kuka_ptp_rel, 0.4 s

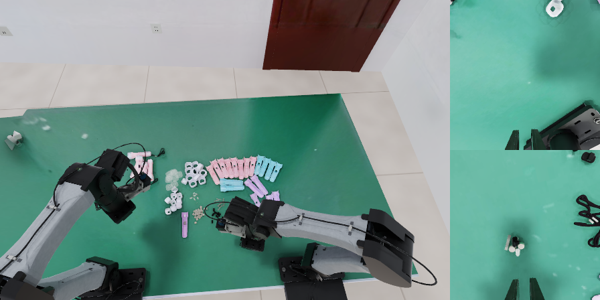R joints 62 74 41 -50 -1 -13, 97 -121 57, 3 10 -99, 96 -26 0, 11. L joints -17 70 60 -79 0 28, 175 254 148, 0 0 -100, -71 -70 0, 12. Camera -85 -31 900, 52 -3 -85, -7 -100 0

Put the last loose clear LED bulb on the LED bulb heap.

R: PTP_REL {A1 1.43, A2 2.37, A3 -0.40, A4 1.83, A5 0.38, A6 -2.81}
R: GRIP(11.6)
L: PTP_REL {A1 -0.09, A2 -0.01, A3 -0.15, A4 0.06, A5 0.00, A6 -0.09}
L: GRIP(11.7)
